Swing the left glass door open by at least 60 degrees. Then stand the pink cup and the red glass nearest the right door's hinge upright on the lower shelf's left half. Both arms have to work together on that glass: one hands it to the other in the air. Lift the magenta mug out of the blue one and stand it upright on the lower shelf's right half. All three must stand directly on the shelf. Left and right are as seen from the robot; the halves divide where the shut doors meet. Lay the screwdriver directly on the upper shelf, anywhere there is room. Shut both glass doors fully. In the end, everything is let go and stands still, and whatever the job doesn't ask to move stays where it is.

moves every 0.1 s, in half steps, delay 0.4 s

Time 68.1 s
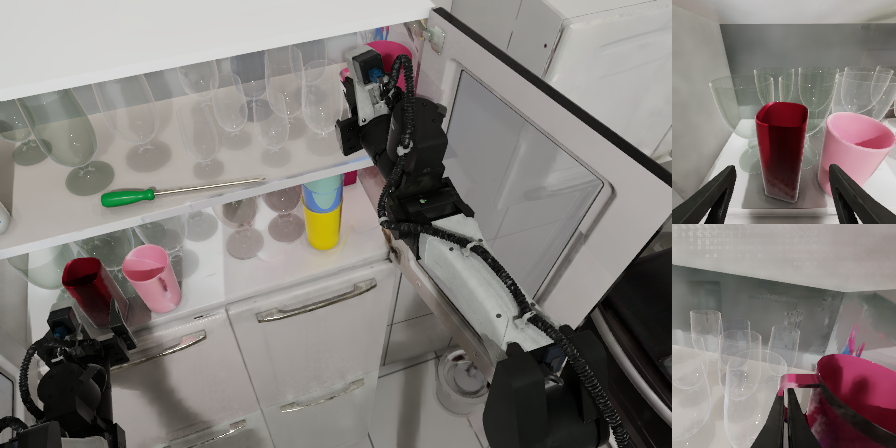C551 R502611406456493589589483543004 L395683352467507594594501533079

R492482474494500497500 L512554441455504492488
R497496461494502497500 L515554438455504492489
R506504440494502497500 L515552436457504492488
R514502419 L516552434457504492488
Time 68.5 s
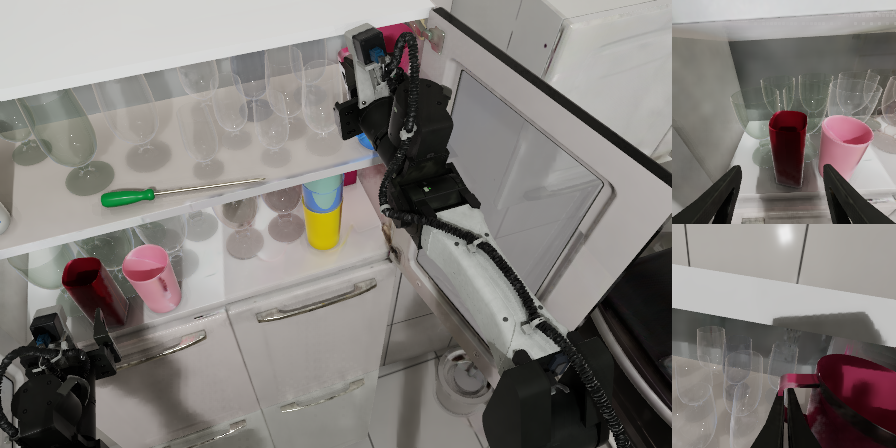C551 R501602405455490589589483543004 L396675343467511594595505532066

R522506408 L515554436457504492488
R526510407 L515556436457504490489
R522518433 L515556450463504491494
R507544446496504497500 L515554448463504489489
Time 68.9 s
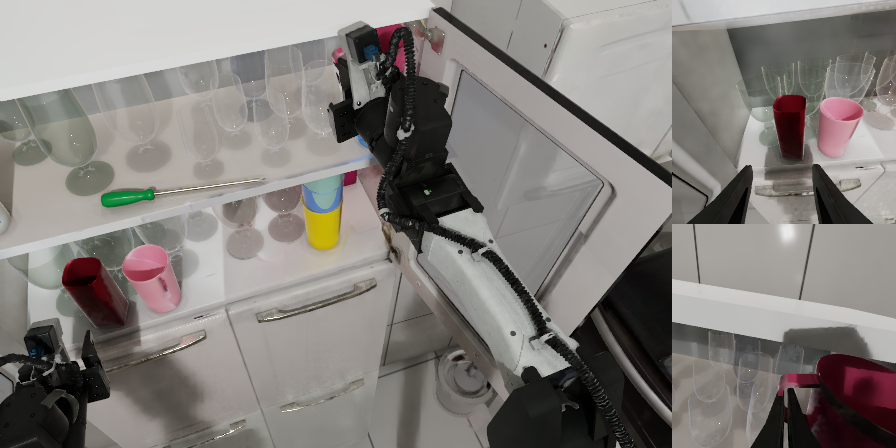C551 R500600399454492588588483544004 L397674334468523592595510530048

R494570454494504497500 L518552446465504492491
R488574465492502497500 L515544450469504493495
R484566473 L517538452471504493491
R483554479506506501500 L517540452471504491494
